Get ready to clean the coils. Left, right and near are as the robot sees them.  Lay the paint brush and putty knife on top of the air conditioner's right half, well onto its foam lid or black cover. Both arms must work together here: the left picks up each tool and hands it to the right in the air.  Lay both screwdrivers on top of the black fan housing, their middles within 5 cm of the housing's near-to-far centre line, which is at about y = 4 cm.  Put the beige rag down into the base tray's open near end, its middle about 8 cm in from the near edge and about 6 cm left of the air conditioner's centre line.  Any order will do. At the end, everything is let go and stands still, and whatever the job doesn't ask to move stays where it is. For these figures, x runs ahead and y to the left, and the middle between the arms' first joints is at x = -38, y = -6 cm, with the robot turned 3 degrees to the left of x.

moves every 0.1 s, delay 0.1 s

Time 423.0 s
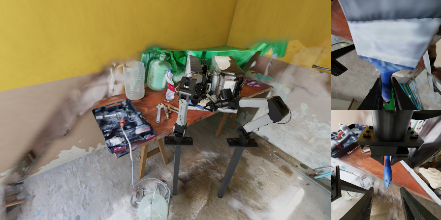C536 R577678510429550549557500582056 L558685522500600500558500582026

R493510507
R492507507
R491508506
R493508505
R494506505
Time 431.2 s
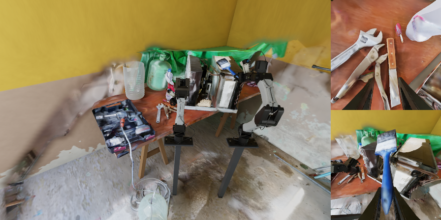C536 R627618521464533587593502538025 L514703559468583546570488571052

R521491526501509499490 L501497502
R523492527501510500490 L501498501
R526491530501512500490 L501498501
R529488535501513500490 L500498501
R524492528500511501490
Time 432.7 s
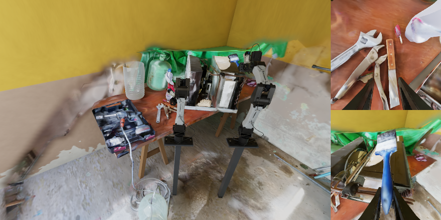C536 R649617560494540592600507503025 L514702560467582546569488571052

R509497540498506509490
R507502533497505508490
R506504529498504508490
R504500525499503507490
R502498523500503506490
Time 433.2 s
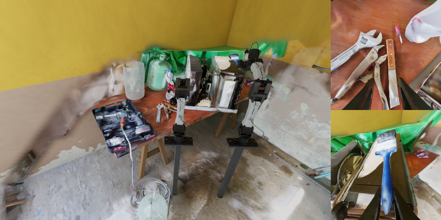C536 R653619572496543590599516497025 L514702560467582546569488571052

R501499521499502506490
R500501518499502505490
R499500516500501504490
R498500514500501504490
R498500513500500503490
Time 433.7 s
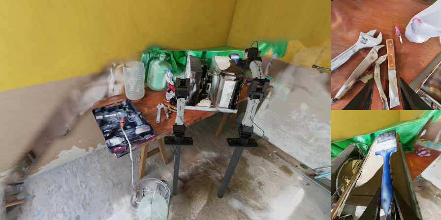C536 R654619579496544590597522494025 L514702560467582546569488571052

R497501513499500503490
R497502513499500503490
R497502512
R496501508
R496501506
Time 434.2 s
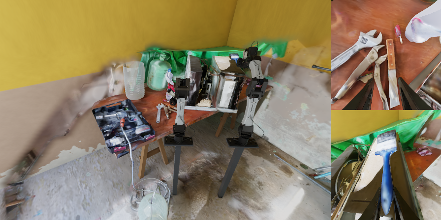C536 R655619582496545589597524492025 L514702560467582546569488571052

R496500505
R496500505
R496501505
R496501504
R498502503
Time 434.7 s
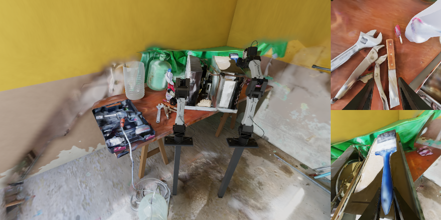C536 R654619583496544589597525493025 L514702560467582546569488571052

hold
hold
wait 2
R500504502499500500490 L500507514500501500495
R500508504 L500515527500502500495
R500511504498500500490 L500522531499503500500
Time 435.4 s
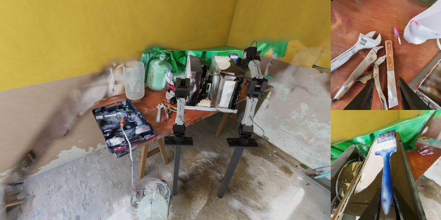C536 R654620583495545589597525493025 L515700563467581549569485570049

R501515506497499500490 L500539519494504500500
R501522507495499501490 L499546511493504501500
R501526509494499501490 L498545505494503501500
R502526508494499500490 L496545500494502501500
R501520505495499500490 L495540495494501501500
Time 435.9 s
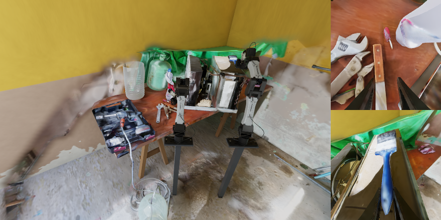C536 R654624586495547588596525492025 L516708573470580552572483568048

R500514502497499500490 L495539490492501501500
R500509500 L494536486491500501495
R500508499 L494533485491500501495
R500508499 L494530485492500501500
R500508499 L494530486492500501500
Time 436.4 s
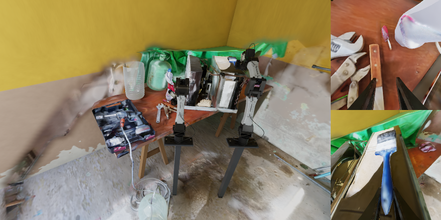C536 R654626587495549587596526492025 L517711574470579553572482567043

R500506499 L494530485492500501500
R500503499 L494529486492500501500
L495524487492501501500
L498513493496501501500
R500498499 L498511494496501500500
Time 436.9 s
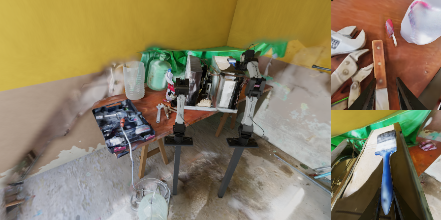C536 R654629587494551586596526491025 L516715572469581550572485568043

R500498499 L499511494496500500500
R500497499 L499511494497500500500
R500498499 L499511494497500499493
R500497499 L499511494497500499493
R500497499 L500510495497500499500
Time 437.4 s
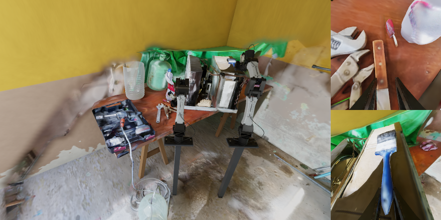C536 R654629587494551586596525492025 L515716572468580550572487568038

R500498499 L501510495497500499500
R500497499 L501510495497500499500
R500498499 L501510495497500499500
R500497499500500500522 L501510496497500499464
R500498499500500500522 L501510495497500499464
R500497499500500500518 L505508496498501498489
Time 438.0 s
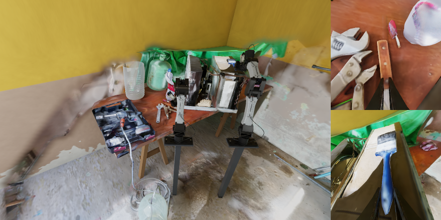C536 R654629587494551586596525492036 L513716571466580549572488569006

R500497499 L508507497498502497500
R500497499 L508507497498502497500
R500497500 L508507497498502497500
R499482492504500499500 L508492497498502497500
R497468483507500499500 L508477497498502497500
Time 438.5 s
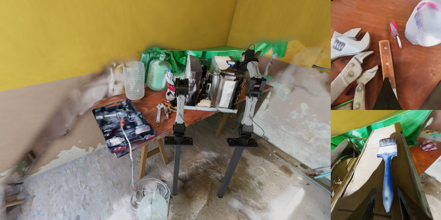C536 R654628587494551586596525492045 L513716571466580549571488569000

R495453475510500498500 L508461499499502497500
R494445470512500498500 L507446504503501497500
R496461478509500498500 L505444515509500498500
R498482489504500499500 L504440526515500499500
L502448523515499500500
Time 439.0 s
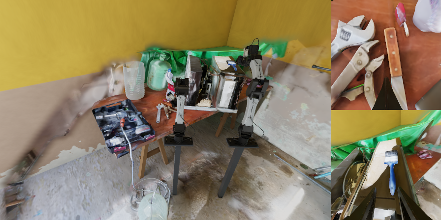C536 R652612578495540592597524495045 L515715565470587538573495569000

R501505503 L501456518512499501500
R501505503 L501458517512499501500
R501505503 L501458517512499501500
R500505503 L501462516511499501500
R500505503 L500473511508499501500
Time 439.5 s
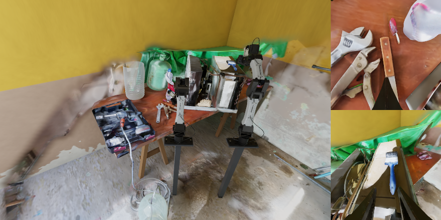C536 R652611578495539592597523496045 L515708569471585544573490568000

R501505503 L499488504503499501500
R501505502
R501504502
R500504502
R500504502
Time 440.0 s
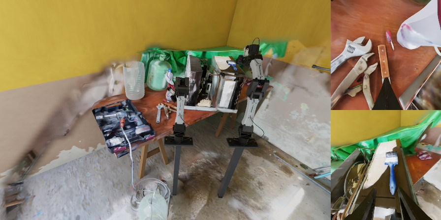C536 R652611578495539592597524496045 L515703571469582548572487568000

R501502502
hold
hold
hold
hold
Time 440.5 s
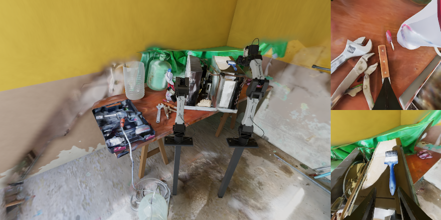C536 R652612579495540591597524495045 L515703571469582548572487568000

hold
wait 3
L500505502498503503540
L500509505496505506540
L501513507495508508531
L501519507492510510510
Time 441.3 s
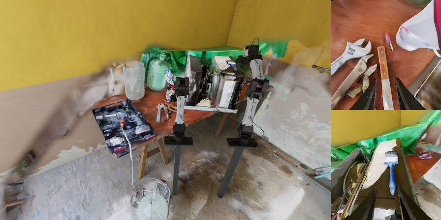C536 R652612579495540592597524495045 L514702572468582548573489567042

L502528504493509508500
L503533503495507506500
L503536499497505504500
L503540493495503503500
L503540489493503502500
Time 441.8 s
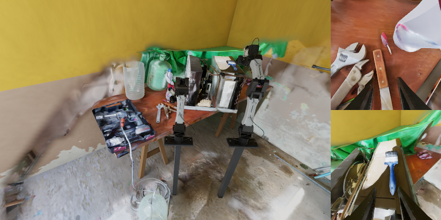C536 R652612579495540592597524495045 L514708576466580549577494563049

L503535489494503502500
L503527490495503502500
L503522489495503502500
L503520490495503502500
L503519490494503502500
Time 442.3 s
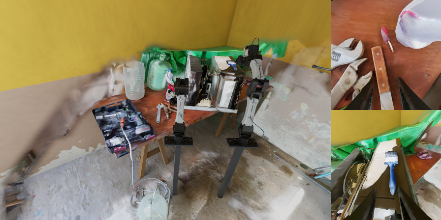C536 R652612579495540592597524495045 L514713576466580549577495563049

L503519490495502502500
L503518490495502501494
L503516491495502501494
L501509495497502501500
L501503498
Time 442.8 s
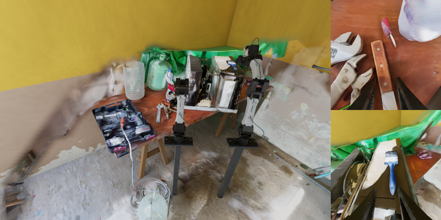C536 R652612579495540592597524495045 L514718574466582546578498562044

hold
hold
hold
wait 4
L500500500500499499460
L500500500500499499460
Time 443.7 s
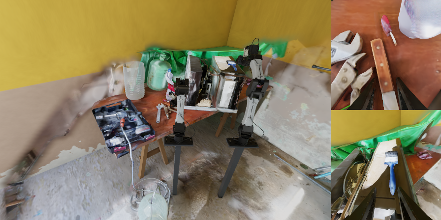C536 R652612579495540592597524495045 L515718573465582546579499561034

L500501499499500499477
L500501499499500499477
L500501499499500499477
L499486499
L498471498
L498456500
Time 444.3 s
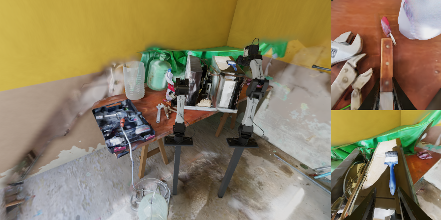C536 R652612579495540592597524495045 L515717573465583544579500561025

L497444506505500499490
L498447514509500499490
L498454518512500499490
L498465515510500500490
L498472512508500500490
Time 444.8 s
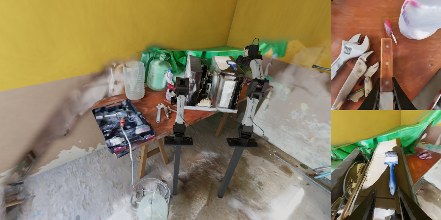C536 R652612579495540592597524495045 L515710570466585540579503561025

L498473512508500500490
L497473512508499500490
L498474511507500500490
L498480509506500500490
L498491504
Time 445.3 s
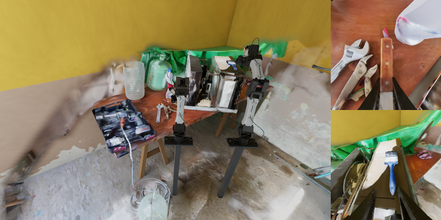C536 R652612579495540592597524495045 L515705572467583545580499561025

L498499501
L498502500
L498502500
L498502500
L498503500
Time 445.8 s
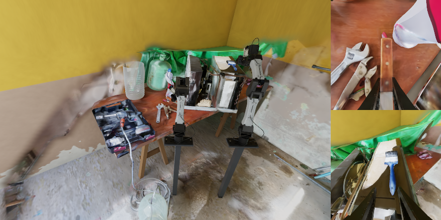C536 R652612579495540592597524495045 L515703573467582547580498560025

L499503499
L499503499
L500503499
L500503499
L500503499
R497500485500495498500 L498499493499505500490
R494500470500491496500 L497496487499510501490
R490499456500486495500 L497493480498514500490
R492489459503488495500 L499492484498513500490
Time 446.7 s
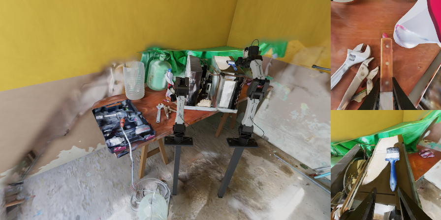C536 R651615575491543590598522500045 L513702572468582548582499557025

R490486456505487494500 L502490485499514500490
R487493454503485494500 L502493483499516500490
R488499452501484494500 L502493479498518499490
R489498461501486495500 L502494484498515499490
R488497461502485495500 L503494484498516499490
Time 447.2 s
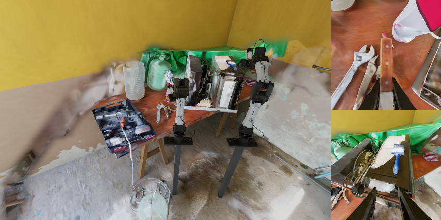C536 R649612559480542588598515515046 L511698566475581553590499543025

R487499457502484495500 L504495482498517499490
R487501452501483494500 L503494479498519499490
R487497461503485495500 L505495484499516499490
R483499463504483494500 L505494483499518499490
R480506461503481495500 L505495479498520498490
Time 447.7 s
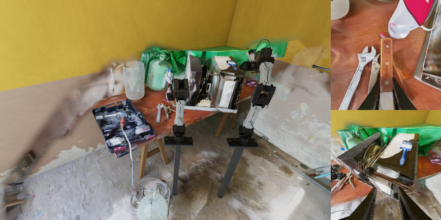C536 R646612545468544584595509531046 L510693561484581557596500527025

R481509462502482495500 L504495478498520498490
R476511465504479495500 L507493476498523498490
R471516468504476495500 L509493474498526498490
R475515475503480497500 L510496477498522498490
R474519482504480497500 L512495480499523498490
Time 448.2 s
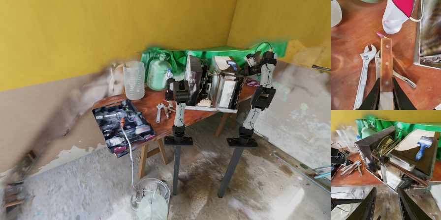C536 R639617532452547574585505552046 L507688554496581558600501506025

R470524485504480498500 L515496479498524498490
R469524486502481499500 L514497480498522498490
R466525488502480500505 L516494482500522498490
R465527489503479500505 L517493483500523497490
R465528490502480500500 L517492483500522497490
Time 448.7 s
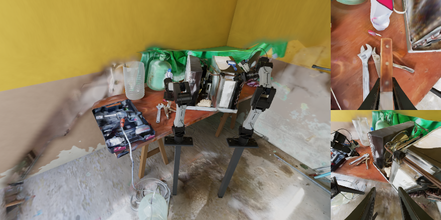C536 R630627530438549561571503570049 L509686547509583555599501483025

R465528490502480500500 L518489486501523497490
R465529491502480500500 L520485488503524497490
R467529491502481501500 L519482492505523497490
R467531492501480501500 L521480493505523497490
R467534493499480502500 L523481493505523497490
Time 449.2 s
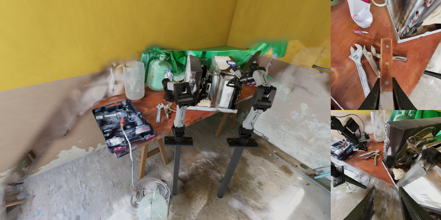C536 R617639528426550545552500585050 L513685540522585548591499459025

R468534494499481502500 L523482493505522496490
R468534493499481502506 L524482493505522496490
R467534492499480502506 L526482493504522496490
R469533492499481502500 L526482495504521496490
R469534492499481502500 L530484496504522496490
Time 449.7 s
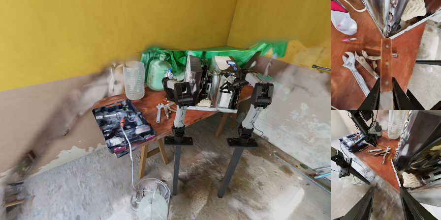C536 R605652528418552525529501596055 L519681536533585542579499439025

R468534491500481501500 L533486495504522496490
R469532490499481502500 L535489495503522495490
R480522491499487502500 L540489494502524495490
R490512492499493503500 L546488494501527495490
R495504492499497503500 L551489495500529494490
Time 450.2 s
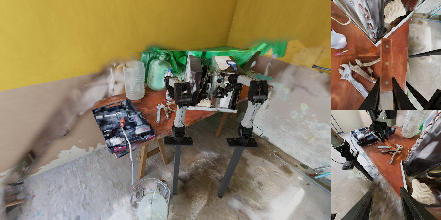C536 R595663528416553507509501600055 L528677533542584534562501422025

R495503491498497503500 L552491495500530494490
R495503491498498503500 L553492494500530494490
R495503491498498503500 L553491493500529494490
R496502493498499503500 L539493495500521494490
R498498496 L536494495499519494490
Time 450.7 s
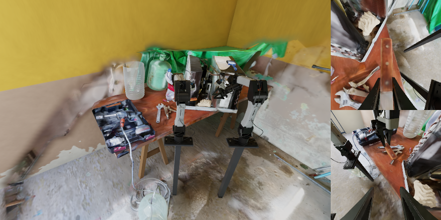C536 R595664527415552505507502600055 L545674531552584517530501405025

R499497498 L535494494498518494490
R499497499 L537494494498518494490
R500498499 L528495494498513494490
R500498499 L525496494497512494490
R500498499 L525496494497511495490
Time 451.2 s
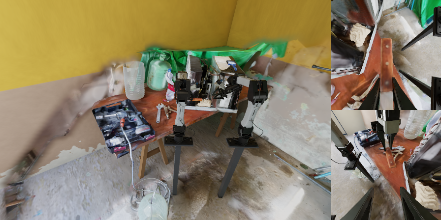C536 R594664526414550504506503600055 L554672529554584508512502401025

L526497495497511495490
L524497494496510494490
L521497494496509494490
L521497494496508494490
L522497494496508495490
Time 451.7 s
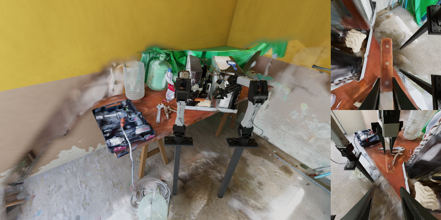C536 R594664526414550505506502600055 L559672529555584503502502400025

L521497494496508495490
L518498495496506495490
L515498495496505495490
L513499495496504495490
L513499495496503495490
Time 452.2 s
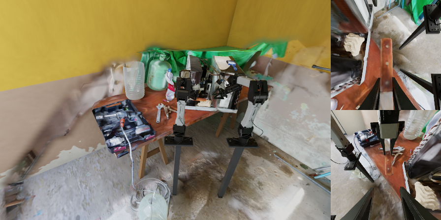C536 R594664526414550505506502600055 L561671529555584500497502400025

L513499494495503495490
L513499494495503495490
L511499496496502495490
L507498498498501496490
L504499499
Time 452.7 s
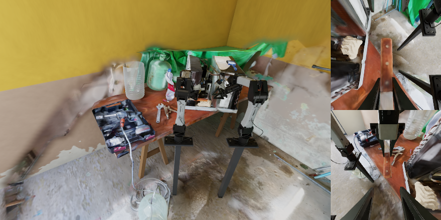C536 R594664526414550505506502600055 L564671528557582496495499400025

L502499499
hold
hold
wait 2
R490507501
R481512501
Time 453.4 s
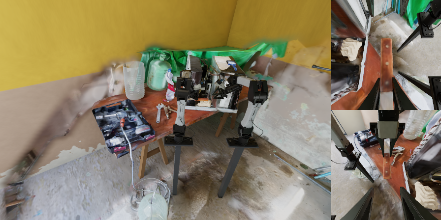C536 R594664526414550505506501600055 L565670527559581496495499400025

R477515499497500499500
R486511498495502499500
R490509499495502498500
R491508500496502499500
R489508501498502499500
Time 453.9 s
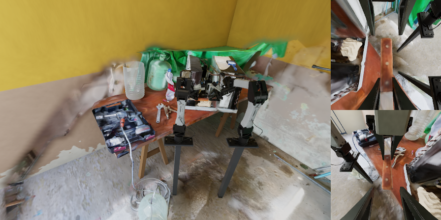C536 R586668526413550504505500600055 L565670527559581496495499400025

R491509501497502499500
R493507500497502498500
R494506501497502499500
R494506501
R494507501
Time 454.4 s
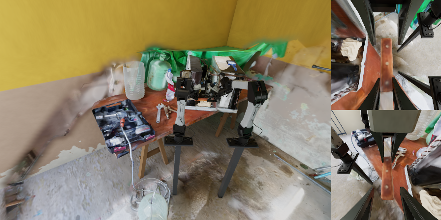C536 R582671527413550504505500600055 L565670527559581496495499400025

R495506501
R498505501498501498492
R500505501499501498492
R501504501499501499495
R501504501
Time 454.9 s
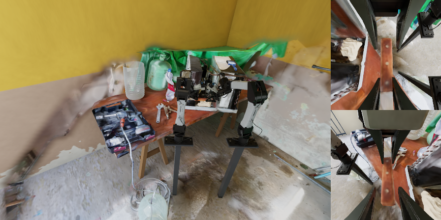C536 R580672526414550504506501600048 L565670527559581496495499400025

R501503501
R500502501
R500502501500500499489
R500501501500500499489
R500501501500500500495
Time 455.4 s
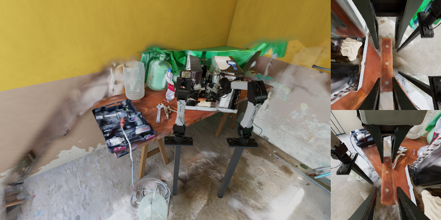C536 R580672527414551505506502600040 L565671527559581496495499400025

hold
hold
hold
R500501500500500500463
R500501500500500500463
R500501500499500500476
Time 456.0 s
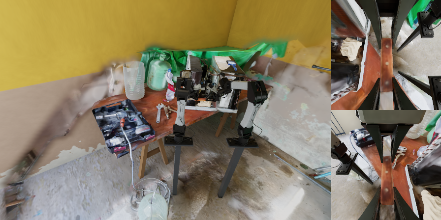C536 R580672527414551505506502600025 L565671527559581496494498400025

R500501500499500500476
R500500500500500500476
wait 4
L500500500500500500528
L500500500500500500528
L500500500500500500521
hold
hold
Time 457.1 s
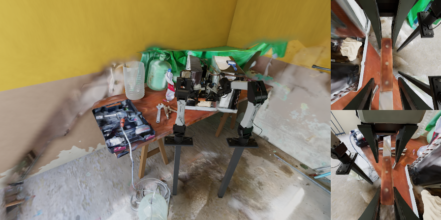C536 R580672527414551505507502600025 L565671527559581496494498400051

hold
L488491501500497499500
L476483501500494498500
L466475504502492496500
L473478505504495496500
R515500500500501500490 L474479505506492495500
R530499499500502500490 L471480503506488494500
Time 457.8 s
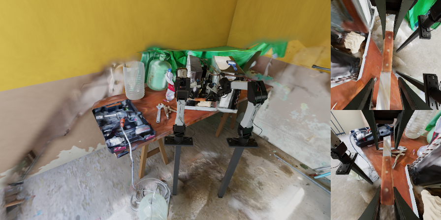C536 R581673526414551504507502600025 L556666528560580498503495400051

R526497500 L475483501505489495500
R530492502505502502490 L477486498505487495500
R533490499505501503490 L477492497503483495500
R527488500506501503490 L481495497502485495500
R525479500510502504490 L480497498501483495500
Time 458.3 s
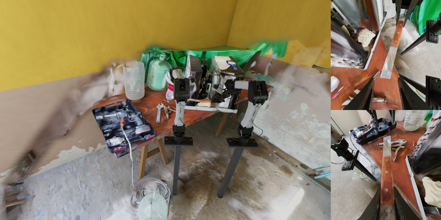C536 R593675525416554505512509599025 L545662530562577513520500402051

R527472496509504504490 L478499499501480494500
R527459492510509505490 L474500498501477494500
R520450490512511506490 L476499497501478494500
R513449487510512507490 L480499497500481494500
R511452485505513508490 L481502497499482495500
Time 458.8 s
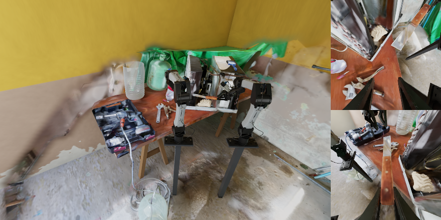C536 R603665523416551519522501598025 L535662532560574531544502410051

R511455485501515508490 L481503498499482495500
R511455484500516508490 L479503497499481496500
R507466488500512507490 L485502496499486497500
R507466489500512507490 L484504496499486497500
R509463488500514507490 L481506498499485498500
